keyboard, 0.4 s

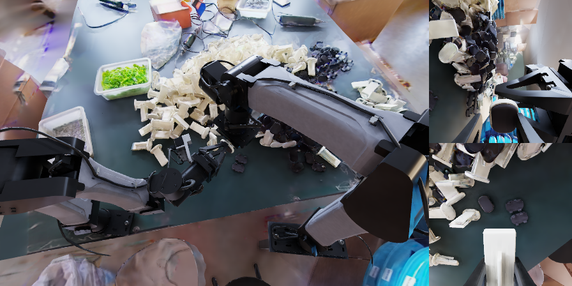R 32 475 275, -1 99 12, 70 9 -70, 30. L -1 481 247, 70 3 71, 9 -99 -5, 39. Camera 628, -4 87 49, 100 5 0

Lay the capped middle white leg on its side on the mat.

R> a1 f1 s1 x11 L> a31 r29 s19 i10 e4 j1
